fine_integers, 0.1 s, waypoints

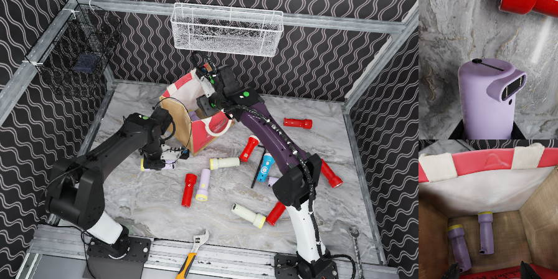R 479 76 238, 57 46 -68, 67 -74 6, 57. L 273 223 108, 2 0 -100, -99 -16 -2, 36. Camera -85 20 884, 53 4 -85, 11 -99 2
47862,7636,23839,-24948,-9942,-11127,5705,27324,22285,10754,-23838,20212,-264,3563

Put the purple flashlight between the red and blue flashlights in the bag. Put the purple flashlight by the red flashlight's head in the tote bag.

46127,4767,27399,-25158,-11071,-11246,5786,27584,21302,15099,-24489,19182,-926,1232
